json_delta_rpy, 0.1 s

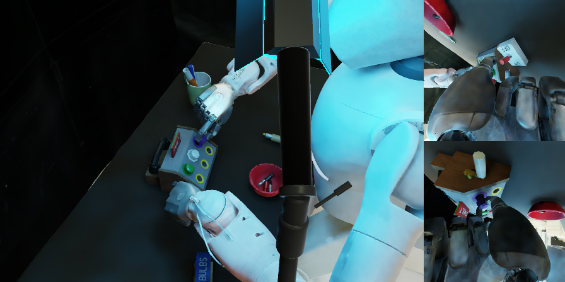R 478 -34 93, 28 41 -87, -42 -76 -49, 23, tips -40 -86 196, -37 -115 196, -20 -80 96, 0 -81 91, 19 -87 80. L 432 158 75, 7 -50 -87, 99 13 0, 38, tips -44 77 199, -42 125 199, -19 77 100, 2 78 95, 21 84 84. Camera 150 739 984, 25 -63 -73, -93 -36 0

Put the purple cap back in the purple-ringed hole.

{"right": {"position": {"x": 2.1, "y": 0.4, "z": -2.3}, "grip": 0.10}, "left": {"grip": 0.42}}
